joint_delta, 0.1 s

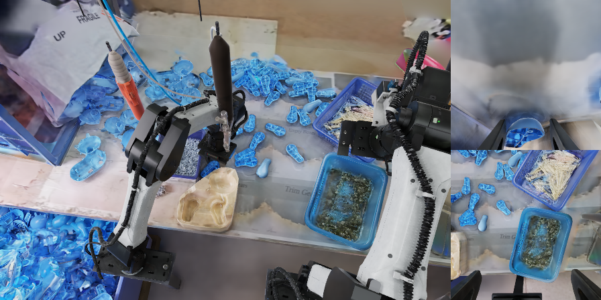R joints -13 78 97 -84 -5 -11, 275 -277 312, 44 0 -90, -1 -100 0, 94. L joints -25 129 95 -70 2 -9, 326 67 15, -23 6 -97, -28 -96 0, 46. Camera -78 -44 851, 48 9 -87, 16 -99 -2

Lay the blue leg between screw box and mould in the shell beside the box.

L500503495499496502499
